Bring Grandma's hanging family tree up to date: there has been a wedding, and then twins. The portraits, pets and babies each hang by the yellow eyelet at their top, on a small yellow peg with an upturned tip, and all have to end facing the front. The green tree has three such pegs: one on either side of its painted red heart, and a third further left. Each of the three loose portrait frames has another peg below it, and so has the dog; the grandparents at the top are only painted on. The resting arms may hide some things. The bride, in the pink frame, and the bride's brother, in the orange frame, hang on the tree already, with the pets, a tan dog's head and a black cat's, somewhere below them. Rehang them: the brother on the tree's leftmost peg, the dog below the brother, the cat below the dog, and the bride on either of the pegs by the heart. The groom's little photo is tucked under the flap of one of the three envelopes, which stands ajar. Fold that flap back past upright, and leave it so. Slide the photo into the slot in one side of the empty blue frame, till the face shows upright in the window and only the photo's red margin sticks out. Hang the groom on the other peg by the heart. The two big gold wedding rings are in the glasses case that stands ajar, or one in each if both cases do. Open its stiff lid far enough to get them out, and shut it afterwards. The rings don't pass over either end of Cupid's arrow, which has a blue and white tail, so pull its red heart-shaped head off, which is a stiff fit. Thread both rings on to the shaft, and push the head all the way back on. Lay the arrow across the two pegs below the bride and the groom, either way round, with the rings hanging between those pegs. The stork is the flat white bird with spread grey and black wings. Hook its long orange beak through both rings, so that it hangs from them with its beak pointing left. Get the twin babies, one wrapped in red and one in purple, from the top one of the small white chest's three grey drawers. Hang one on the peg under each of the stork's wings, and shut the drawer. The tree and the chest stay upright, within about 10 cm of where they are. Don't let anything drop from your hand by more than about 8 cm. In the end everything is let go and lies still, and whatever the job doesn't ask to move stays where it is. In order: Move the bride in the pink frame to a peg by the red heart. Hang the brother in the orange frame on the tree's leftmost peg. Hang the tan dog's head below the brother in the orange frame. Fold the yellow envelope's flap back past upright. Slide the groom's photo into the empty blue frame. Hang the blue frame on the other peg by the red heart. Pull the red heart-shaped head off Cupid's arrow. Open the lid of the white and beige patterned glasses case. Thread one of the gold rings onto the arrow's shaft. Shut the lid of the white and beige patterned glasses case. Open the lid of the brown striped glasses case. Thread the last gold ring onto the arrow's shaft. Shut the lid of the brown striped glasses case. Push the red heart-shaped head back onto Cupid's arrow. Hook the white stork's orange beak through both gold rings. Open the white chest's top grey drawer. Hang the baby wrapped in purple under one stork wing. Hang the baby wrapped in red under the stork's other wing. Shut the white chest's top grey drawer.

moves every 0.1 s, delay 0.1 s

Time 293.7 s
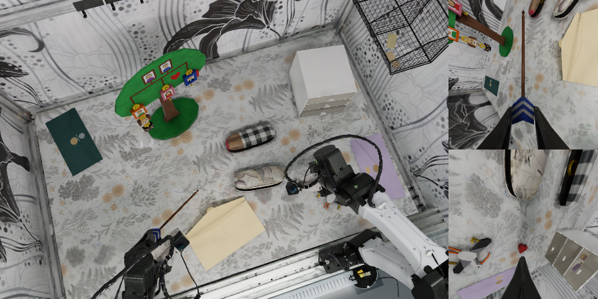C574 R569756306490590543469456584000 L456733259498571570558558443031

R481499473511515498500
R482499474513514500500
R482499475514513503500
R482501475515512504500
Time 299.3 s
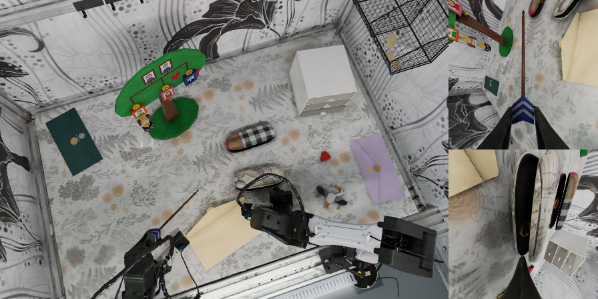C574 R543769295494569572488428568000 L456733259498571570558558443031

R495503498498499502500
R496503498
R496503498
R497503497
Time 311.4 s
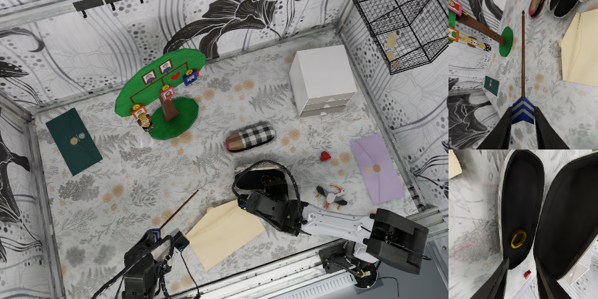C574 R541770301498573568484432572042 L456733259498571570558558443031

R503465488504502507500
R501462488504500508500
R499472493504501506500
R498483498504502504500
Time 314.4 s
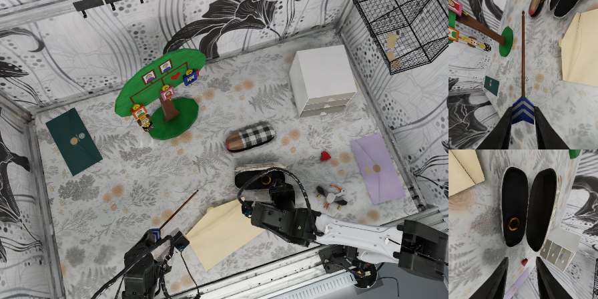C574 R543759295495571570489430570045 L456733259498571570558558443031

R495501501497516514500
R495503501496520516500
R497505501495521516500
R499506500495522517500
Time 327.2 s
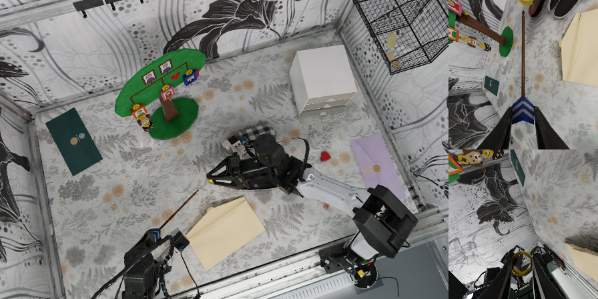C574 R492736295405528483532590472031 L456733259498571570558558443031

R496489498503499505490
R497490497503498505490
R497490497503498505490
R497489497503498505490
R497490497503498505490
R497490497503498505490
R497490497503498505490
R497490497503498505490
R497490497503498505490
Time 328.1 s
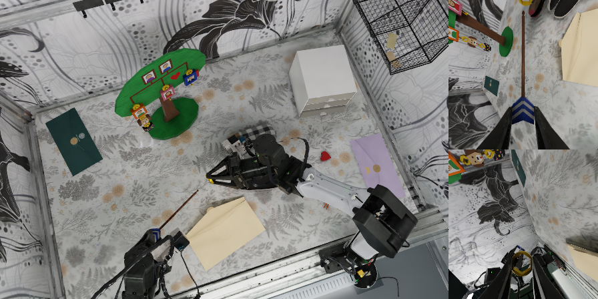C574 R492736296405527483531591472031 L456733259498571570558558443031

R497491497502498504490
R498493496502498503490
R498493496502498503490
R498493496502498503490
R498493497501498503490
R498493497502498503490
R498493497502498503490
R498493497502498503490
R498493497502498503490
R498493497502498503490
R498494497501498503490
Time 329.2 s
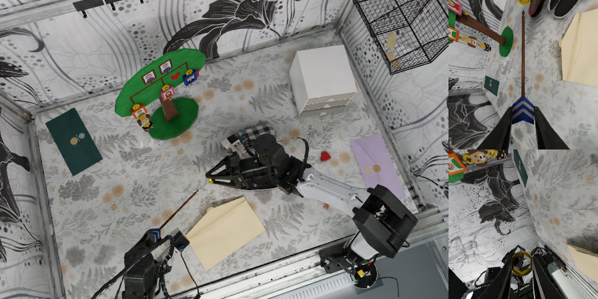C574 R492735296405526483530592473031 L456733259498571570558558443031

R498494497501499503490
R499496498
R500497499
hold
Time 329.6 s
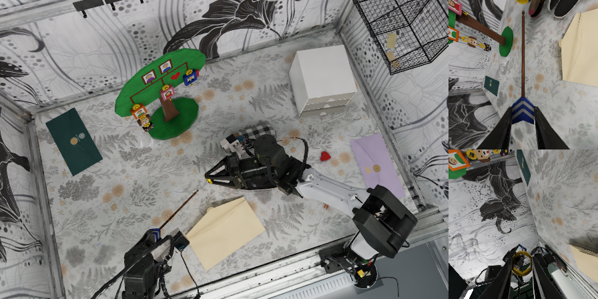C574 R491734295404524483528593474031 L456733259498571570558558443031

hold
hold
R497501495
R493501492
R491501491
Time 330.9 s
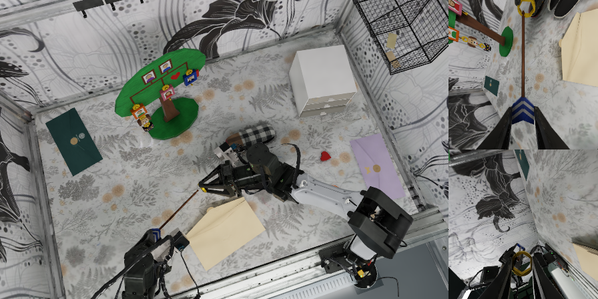C574 R487735289405525480529592474031 L456733259498571570558558443031

R497497505
R497497505
R497497504
R497497504
R497497504
R497497504
R497497504
R497497504
R497497504
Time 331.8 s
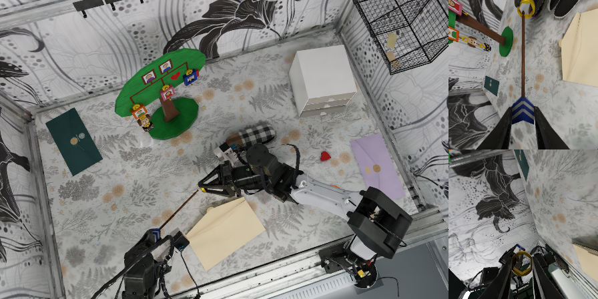C574 R487736290405525481529592474031 L456733259498571570558558443031

R498497503
R498496502
R498495501
R498495501
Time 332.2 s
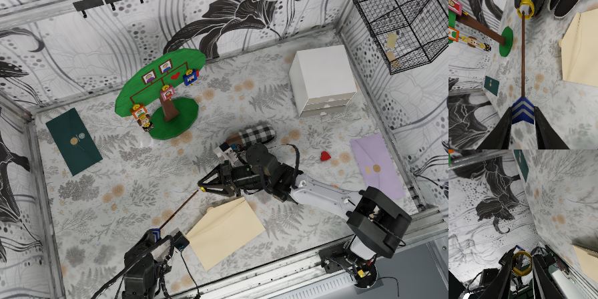C574 R487736290405525482529592474031 L456733259498571570558558443031

R498495501
R498495502
R499496502
R499496501
R499498501
R499498501
R499498501
R499498501
R499498501
R500498501
R500498500
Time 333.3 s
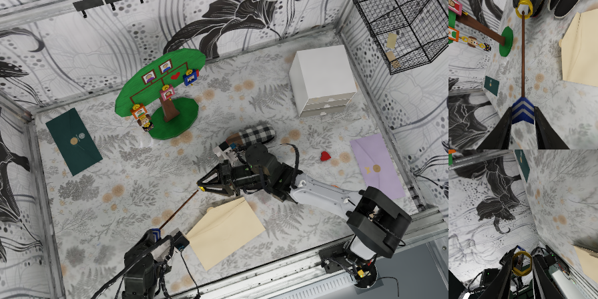C574 R486735290405525482529592474031 L456733259498571570558558443031

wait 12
R500496497500498501490
R499494494500496502490
R499494494500496502490
R499495495500496502490
R500496496500497502490
R500497497
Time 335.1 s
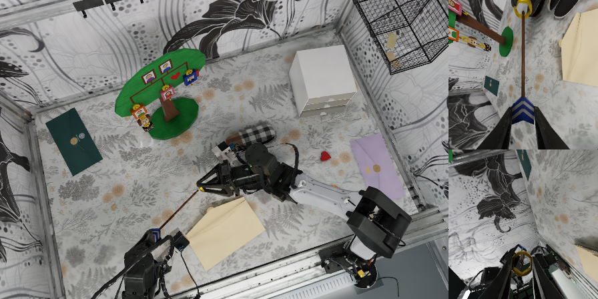C574 R486734290405523481528593475031 L456733259498571570558558443031

R500498497
R500499497
R501499497
R501500497
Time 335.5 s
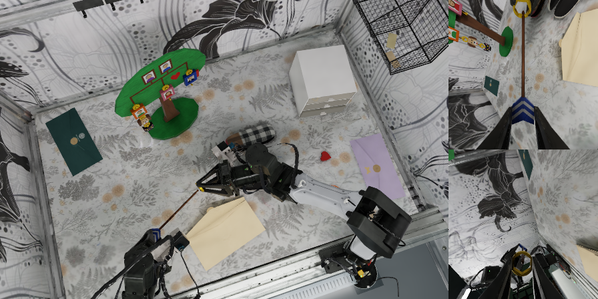C574 R486734290405523481527593475031 L456733259498571570558558443031

R501500497
R501500497
R501500497
R501500497
R501500498
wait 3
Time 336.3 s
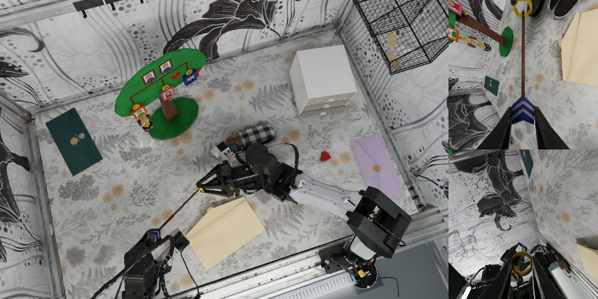C574 R486733289405522479527593475031 L456733259498571570558558443031

hold
R498500498
R496500496
R495500495500501500490
R494500494
R493500496
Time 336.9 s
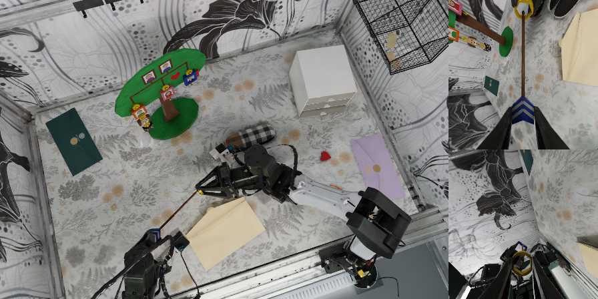C574 R485733287405522478527593475031 L456733259498571570558558443031

R494501498501503499490
R493501498501503499490
R492501498501503499490
R493501498
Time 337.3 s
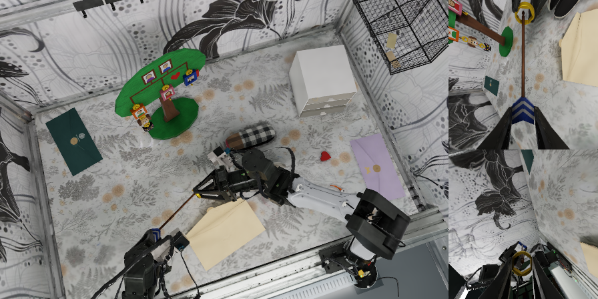C574 R484733285405522478527593476031 L456733259498571570558558443031

R492501499
R492502499
R492502499
R491504499
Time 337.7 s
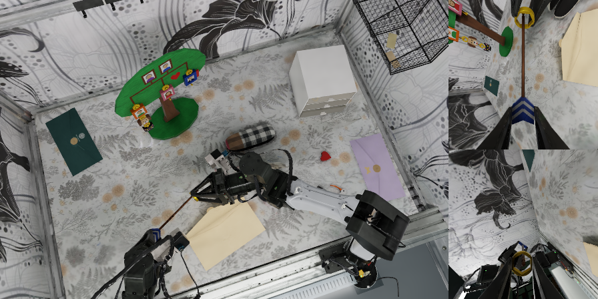C574 R482733283405522478527593476031 L456733259498571570558558443031

R491505499
R491505499
R492504499
R491503499
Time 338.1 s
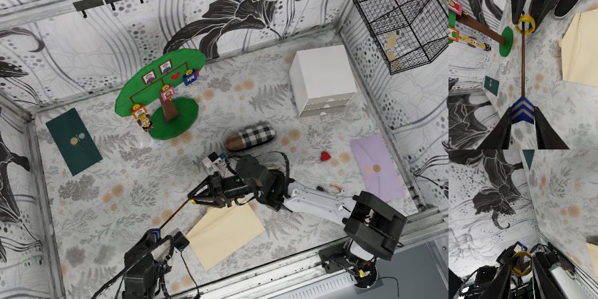C574 R480733281405522478528593476031 L456733259498571570558558443031

R491503499
R491503499
R491504498
R491504499
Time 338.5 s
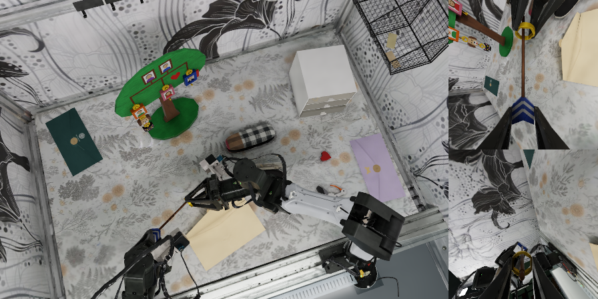C574 R478733279405522478528593476031 L456733259498571570558558443031

R491504499
R491504499
R491503499500502500490
R491503499
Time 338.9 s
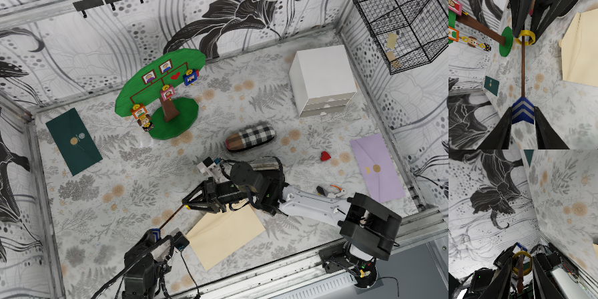C574 R476734278405522478528593476031 L456733259498571570558558443031

R491503499
R491504499
R491503498
R491504498
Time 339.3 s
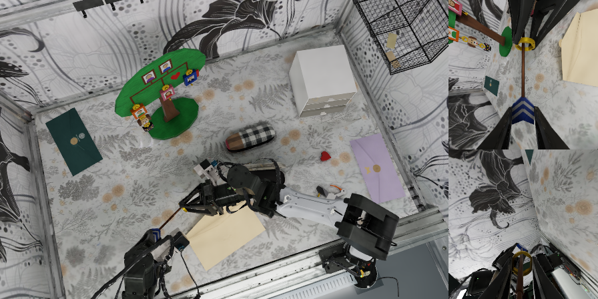C574 R475734276405522477527593476031 L456733259498571570558558443031

R491504499
R491504499
R491504499
R491504499
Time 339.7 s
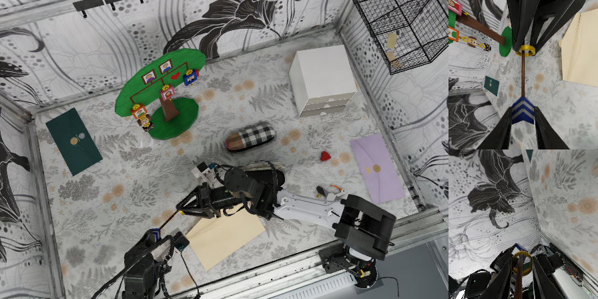C574 R473734274405522477527593476031 L456733259498571570558558443031

R491505499
R491506499
R492507500
R494506501
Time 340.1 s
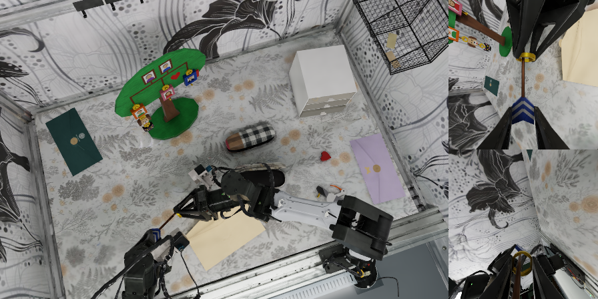C574 R471735272405522477528593476031 L456733259498571570558558443031

R495504503
R496503504
R496503504
R497503503
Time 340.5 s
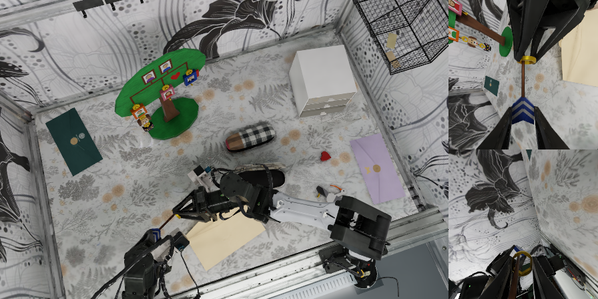C574 R470735272405522478528593476031 L456733259498571570558558443031

R497503503
R497503503
R497503503
R497503503
R497503503
R497503503
R498503502
R499502501
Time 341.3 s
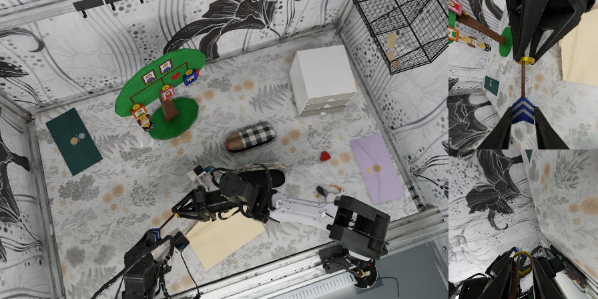C574 R470736273405523479527593476031 L456733259498571570558558443031

hold
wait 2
R500501500499499500537
R500501500499499500537
R500500500500499499530
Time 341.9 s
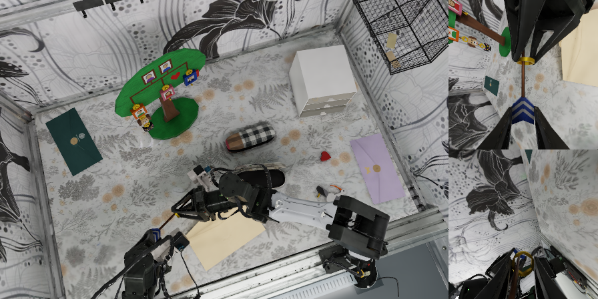C574 R470736273405523480527593476050 L456733259498571570558558443031

hold
hold
R501503500
R502504500
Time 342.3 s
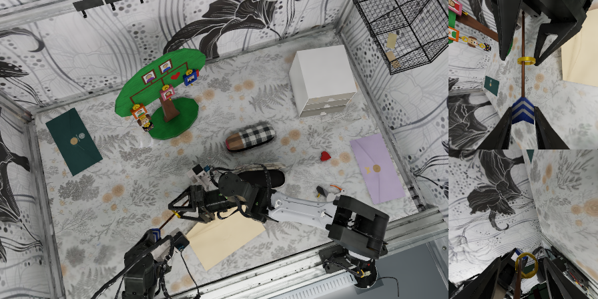C574 R469735273405522480526593476066 L456733259498571570558558443031

R504503500499498499500
R507503501499496499500
R509502501498494499500
R511502501498492500500
R512502503498492500500
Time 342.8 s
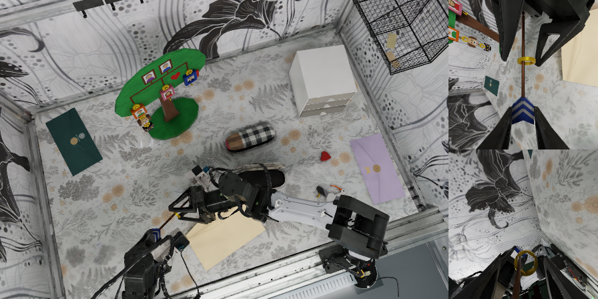C574 R470735272405521476527593476066 L456733259498571570558558443031

R513502503498491500500
R514500501498492500500
R515498501499492500500
R520488502499494499500
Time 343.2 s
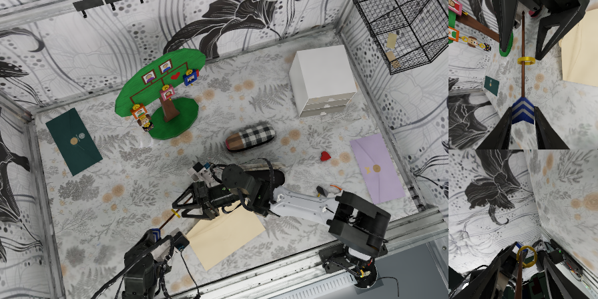C574 R472734274407519470527593475066 L456733259498571570558558443031

R525478503500496499500
R532478510501497500500
R536480517501497501500
R539493523
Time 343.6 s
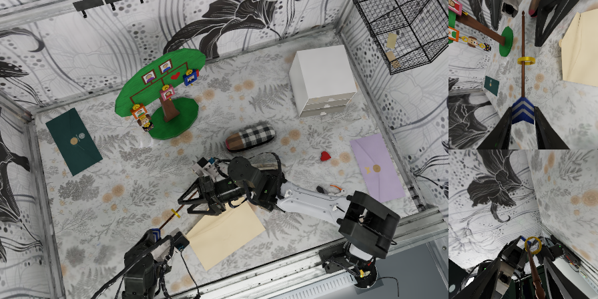C574 R477728277407518467527593475066 L456733259498571570558558443031

R541505524500497497500
R536512512503498491471
R530512500506498487471
R527513491510499483483
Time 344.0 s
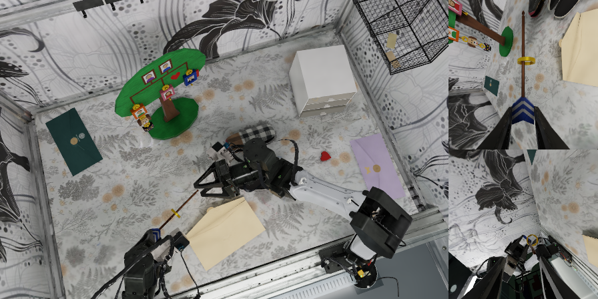C574 R487729286407522469530592475046 L456733259498571570558558443031

R526514492513501480500
R526516495515502477500
R527519496515503475500
R529521497515503474500
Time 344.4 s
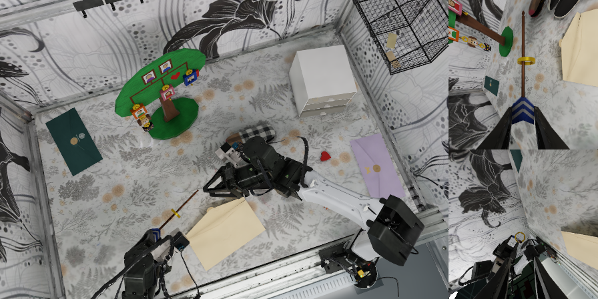C574 R491731286411538473543589484037 L456733259498571570558558443031

R532522497515504473500
R534520498515504473500
R535517499515504474500
R536515502516504474500
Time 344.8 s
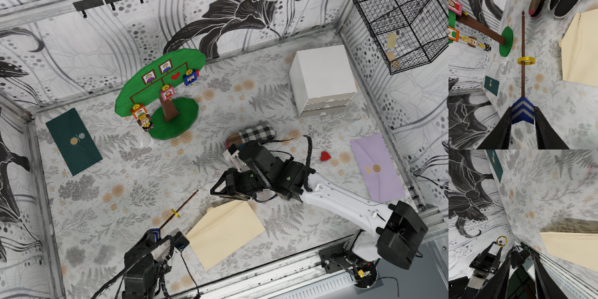C574 R498737285424563484564576495037 L456733259498571570558558443031

R537514503516504474500
R539513504516504473500
R540512504516504473500
R541511505516504473500
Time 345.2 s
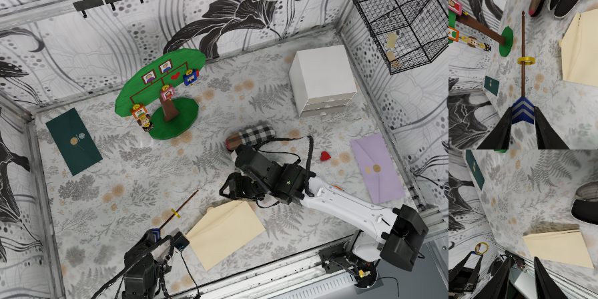C574 R504741286440580497580560502037 L456733259498571570558558443031

R542510506516504473500
R543510507515505473500
R543510508515505473500
R544511508515505472500
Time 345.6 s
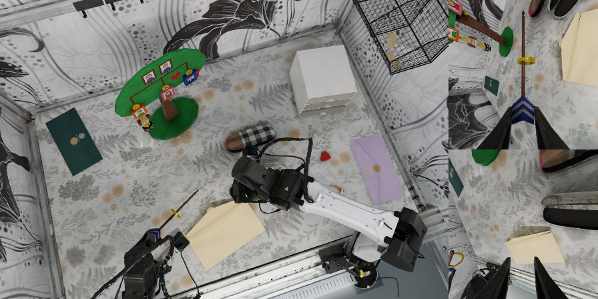C574 R511743287457590510590543507037 L456733259498571570558558443031

R543512508515505472500
R536511507511504477500
R533511506509504480500
R531509506507504483500
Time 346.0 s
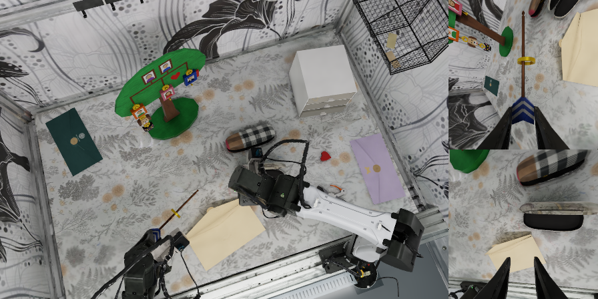C574 R519745289476594524597523508037 L456733259498571570558558443031

R529508504507504484500
R527508503506503485500
R525509502505503486500
R525509502504503486500
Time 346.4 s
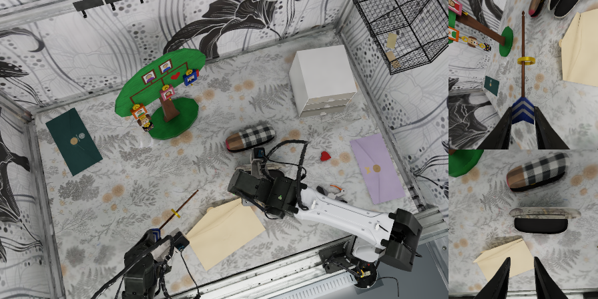C574 R523746291486594532599512508037 L456733259498571570558558443031

R526510501504504486500
R526510500503504486500
R524509499502503488500
R522508499501503490500
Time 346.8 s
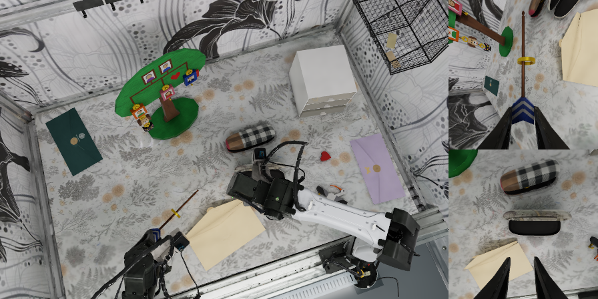C574 R525747292492593536600506507037 L456733259498571570558558443031

R520507498500502491500
R519507498500502492500
R519507497500502492500
R519508497500502492500
R519508497499502492500
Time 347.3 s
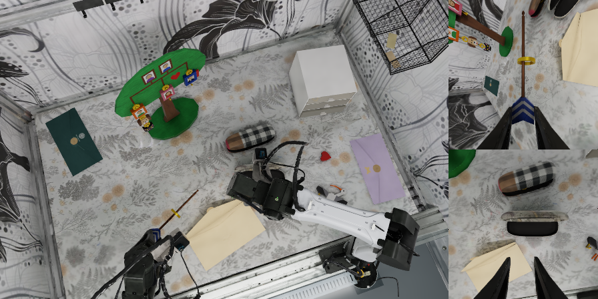C574 R526747292494593537600505506037 L456733259498571570558558443031

R519508497499502492500
R518507497499501492500
R518507497499501492500
R518507497499502492500
R518507497499502492500
R518507497499501492500
R518507497499501492500
R518507497499502492500
R518507497499502492500
R518507497499501492500
R518507497499501492500
R518507497499501492500
R518507497499501492500
R518507497499501492500
R516507498500501493500
R512505499500501495500
R507501500
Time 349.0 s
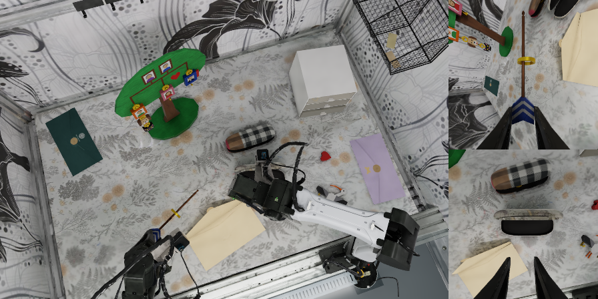C574 R528748292498593537600500506037 L456733259498571570558558443031

R504499500
R503499500
R502499500
R502499500
R502500509
R502501517
R501502528
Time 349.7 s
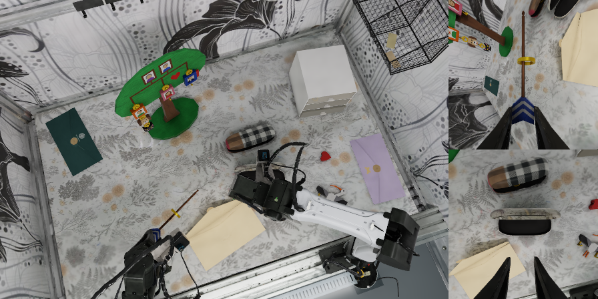C574 R530749292500593536600498505037 L456733259498571570558558443031

R499503536500499500500
R495502539500497501500
R491498536501496503500
R489496528501495504500
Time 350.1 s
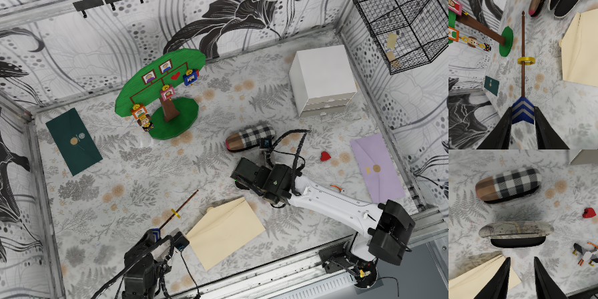C574 R533752302504593536600494503037 L456733259498571570558558443031

R489500521500495504500
R490503517500496504500
R490505516500497504500
R491504515500497504500
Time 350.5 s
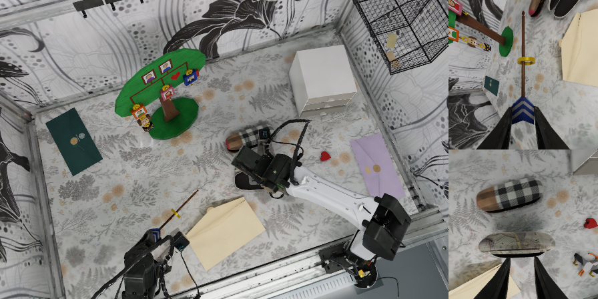C574 R532753308503593536600494505037 L456733259498571570558558443031

R492502511500498504500
R492503507500498504500
R493505505500498503500
R494508504500498503500
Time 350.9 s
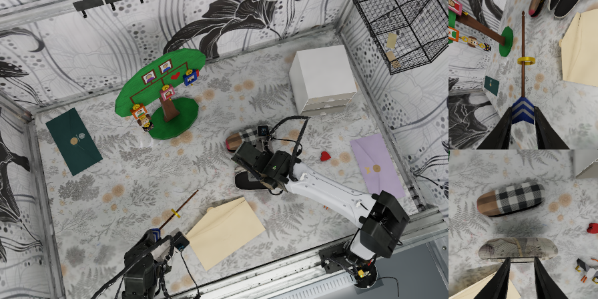C574 R531754310502593537600496506037 L456733259498571570558558443031

R495511503
R496511503
R496507503
R496504503
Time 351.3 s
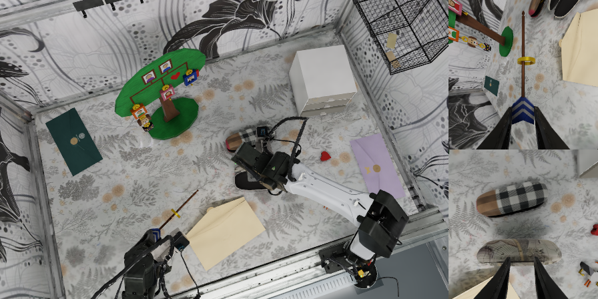C574 R531756311501593537600496507037 L456733259498571570558558443031

R497503502
R497502502
R497503502
R497502502
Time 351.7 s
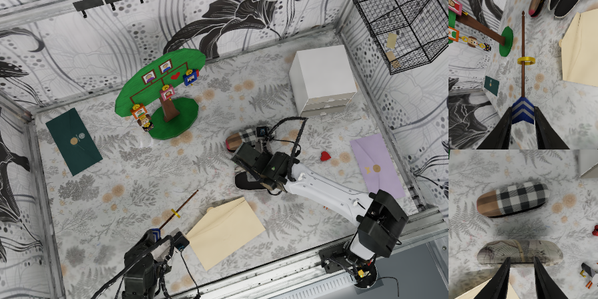C574 R531756311501593537600496507037 L456733259498571570558558443031

R497502502
R497502502
R497502502
R497502502
R498502502
R498502501
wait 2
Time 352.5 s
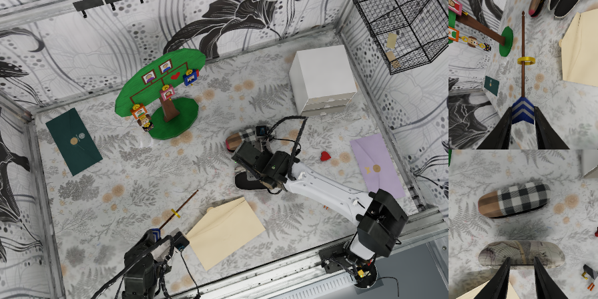C574 R530757311500593537600498507037 L456733259498571570558558443031

R500506497
R500512495
R501515491
R499513488
